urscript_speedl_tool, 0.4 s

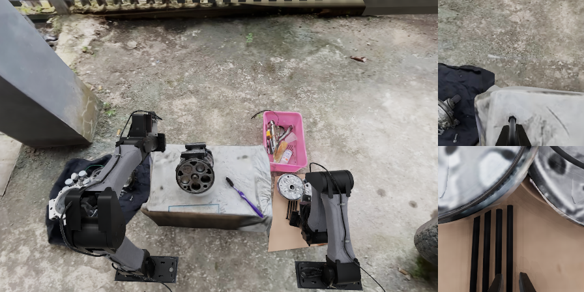R 354 1071 171, 9 89 44, 97 1 -23, 17. L -261 772 412, 0 85 52, 100 0 1, 7. Camera 1106, -2 89 45, 100 2 0

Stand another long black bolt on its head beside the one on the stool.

speedl(in_tool([0.000, 0.000, 0.000, 0.00, 0.00, 0.00]), a=5) # right
rq_move(211) # right
speedl(in_tool([-0.013, 0.000, 0.019, 0.01, 0.00, 0.00]), a=5) # left
rq_move(254) # left
